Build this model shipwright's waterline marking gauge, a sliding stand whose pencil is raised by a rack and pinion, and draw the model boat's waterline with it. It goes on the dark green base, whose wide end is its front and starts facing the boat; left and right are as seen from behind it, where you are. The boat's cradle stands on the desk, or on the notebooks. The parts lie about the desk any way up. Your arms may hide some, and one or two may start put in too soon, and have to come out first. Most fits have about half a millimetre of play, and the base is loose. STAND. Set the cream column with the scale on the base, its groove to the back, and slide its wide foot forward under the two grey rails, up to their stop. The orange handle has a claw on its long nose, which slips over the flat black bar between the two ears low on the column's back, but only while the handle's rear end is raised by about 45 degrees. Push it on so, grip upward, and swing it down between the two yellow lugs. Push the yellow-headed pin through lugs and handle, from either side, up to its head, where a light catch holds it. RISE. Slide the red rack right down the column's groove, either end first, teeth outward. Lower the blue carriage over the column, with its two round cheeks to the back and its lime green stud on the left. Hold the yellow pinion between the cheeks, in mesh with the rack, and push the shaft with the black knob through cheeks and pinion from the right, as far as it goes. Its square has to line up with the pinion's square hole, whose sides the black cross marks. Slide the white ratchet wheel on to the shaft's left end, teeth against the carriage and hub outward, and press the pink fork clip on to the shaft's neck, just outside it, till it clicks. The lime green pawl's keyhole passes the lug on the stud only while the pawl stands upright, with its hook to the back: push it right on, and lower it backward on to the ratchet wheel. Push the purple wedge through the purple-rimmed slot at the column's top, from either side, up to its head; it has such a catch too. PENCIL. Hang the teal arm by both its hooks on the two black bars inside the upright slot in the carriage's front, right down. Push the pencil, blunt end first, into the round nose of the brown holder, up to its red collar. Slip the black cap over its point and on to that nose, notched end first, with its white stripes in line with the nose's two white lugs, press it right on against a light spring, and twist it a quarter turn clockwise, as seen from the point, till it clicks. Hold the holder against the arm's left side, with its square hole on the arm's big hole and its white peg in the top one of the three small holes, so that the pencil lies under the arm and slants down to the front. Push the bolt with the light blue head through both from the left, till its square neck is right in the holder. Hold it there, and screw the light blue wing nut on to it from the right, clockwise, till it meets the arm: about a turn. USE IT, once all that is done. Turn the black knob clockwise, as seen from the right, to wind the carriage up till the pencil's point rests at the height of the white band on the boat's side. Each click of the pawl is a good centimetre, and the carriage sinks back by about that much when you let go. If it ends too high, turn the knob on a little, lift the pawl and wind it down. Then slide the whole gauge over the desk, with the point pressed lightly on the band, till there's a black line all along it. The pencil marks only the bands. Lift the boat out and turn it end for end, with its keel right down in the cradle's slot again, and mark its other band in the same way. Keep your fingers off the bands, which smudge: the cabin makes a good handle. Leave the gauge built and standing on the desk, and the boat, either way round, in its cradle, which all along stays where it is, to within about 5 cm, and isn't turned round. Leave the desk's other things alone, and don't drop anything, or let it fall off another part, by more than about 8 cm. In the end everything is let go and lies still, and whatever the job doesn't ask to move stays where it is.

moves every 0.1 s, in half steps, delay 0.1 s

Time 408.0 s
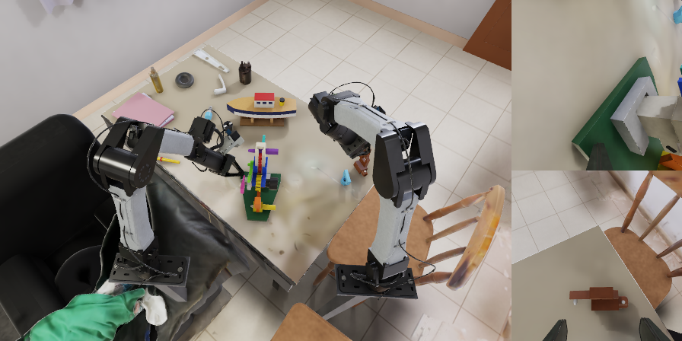C558 R579689384568571516533490406057 L486713374577564497553434447000

L493522493495498509500
R512514504 L493522493495498509500
R521524507 L493522493495498509500
R522522501 L493522493495498509500
R520520499494498497500 L493522493495498509500
R514518502496496497500 L493522493495498509500
